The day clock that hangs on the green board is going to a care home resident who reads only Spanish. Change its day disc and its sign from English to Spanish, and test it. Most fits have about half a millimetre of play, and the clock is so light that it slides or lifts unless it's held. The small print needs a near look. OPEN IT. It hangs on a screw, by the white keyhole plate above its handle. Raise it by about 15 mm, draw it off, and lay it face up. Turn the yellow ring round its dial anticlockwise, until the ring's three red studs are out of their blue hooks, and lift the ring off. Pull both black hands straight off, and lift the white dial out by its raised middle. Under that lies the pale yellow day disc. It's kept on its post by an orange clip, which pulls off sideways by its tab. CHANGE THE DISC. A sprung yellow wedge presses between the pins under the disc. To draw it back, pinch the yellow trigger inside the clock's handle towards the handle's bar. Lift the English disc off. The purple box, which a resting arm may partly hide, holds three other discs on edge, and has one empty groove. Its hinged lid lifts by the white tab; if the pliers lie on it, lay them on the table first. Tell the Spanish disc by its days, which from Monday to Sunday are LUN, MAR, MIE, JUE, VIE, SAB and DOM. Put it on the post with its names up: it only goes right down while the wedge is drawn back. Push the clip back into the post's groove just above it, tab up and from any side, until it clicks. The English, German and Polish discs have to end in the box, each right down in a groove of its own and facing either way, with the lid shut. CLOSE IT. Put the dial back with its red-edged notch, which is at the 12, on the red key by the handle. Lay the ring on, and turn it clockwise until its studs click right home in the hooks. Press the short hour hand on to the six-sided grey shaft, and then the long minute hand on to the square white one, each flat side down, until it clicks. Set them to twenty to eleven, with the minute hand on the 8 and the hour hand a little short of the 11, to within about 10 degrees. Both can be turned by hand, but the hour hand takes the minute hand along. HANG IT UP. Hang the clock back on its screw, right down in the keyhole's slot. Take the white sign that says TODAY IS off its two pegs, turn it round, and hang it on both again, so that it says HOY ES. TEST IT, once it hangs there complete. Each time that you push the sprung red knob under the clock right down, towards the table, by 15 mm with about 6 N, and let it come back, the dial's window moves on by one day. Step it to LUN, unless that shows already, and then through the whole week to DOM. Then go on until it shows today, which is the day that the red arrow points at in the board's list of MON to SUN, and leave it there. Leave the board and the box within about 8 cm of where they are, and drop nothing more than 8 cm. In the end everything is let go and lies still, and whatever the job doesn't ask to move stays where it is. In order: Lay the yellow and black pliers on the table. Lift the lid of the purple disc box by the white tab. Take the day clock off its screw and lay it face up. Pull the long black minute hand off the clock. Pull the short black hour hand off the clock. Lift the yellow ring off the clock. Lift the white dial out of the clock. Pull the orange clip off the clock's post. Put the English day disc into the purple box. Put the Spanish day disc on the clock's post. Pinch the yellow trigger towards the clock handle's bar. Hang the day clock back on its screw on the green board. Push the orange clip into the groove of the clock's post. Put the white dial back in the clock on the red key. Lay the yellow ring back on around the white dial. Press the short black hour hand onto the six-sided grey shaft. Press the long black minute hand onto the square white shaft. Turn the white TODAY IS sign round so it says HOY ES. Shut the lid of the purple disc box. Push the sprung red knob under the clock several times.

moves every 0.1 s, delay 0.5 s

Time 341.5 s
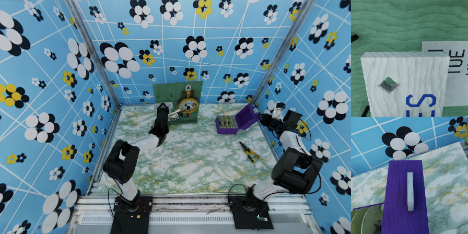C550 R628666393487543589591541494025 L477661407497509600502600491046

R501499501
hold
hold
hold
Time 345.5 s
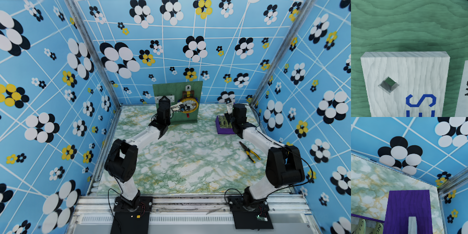C550 R585668407524536590584446499014 L480652412497513599501599487046

R491521495501505471500
R493522495501505471500
R494522495501505471500
R495522494502505471500
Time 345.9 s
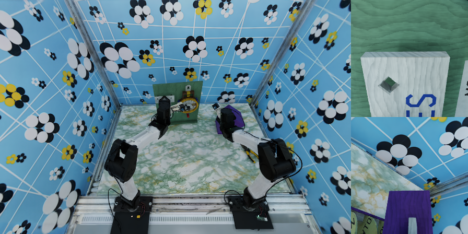C550 R576676408533529590566425500014 L480652412497513599501599487046

R496522494502504471500
R498522493502504471500
R499520493502504471500
R502509493502504480500
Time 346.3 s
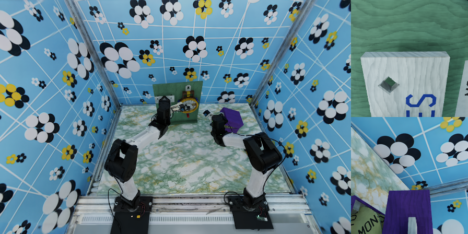C550 R569686408540519590543410500014 L480652412497513599501599487046

R504499493502503488500
R504498493500502493515
R504499494500502496515
R504503494499502497508
